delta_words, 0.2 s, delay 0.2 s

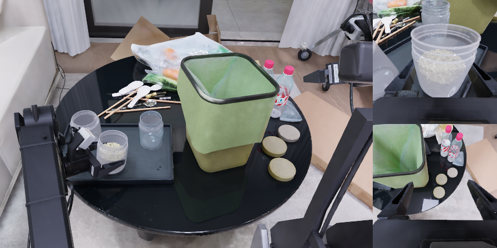R 340 350 551, -19 65 74, 97 0 25, 100. L -175 652 562, 74 25 63, 65 0 -76, 86. Camera 719, 4 68 73, 100 -6 0

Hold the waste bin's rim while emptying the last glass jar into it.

R right 0 tipaway 0 open 1 L left 10 near 4 tipaway 1 close 2
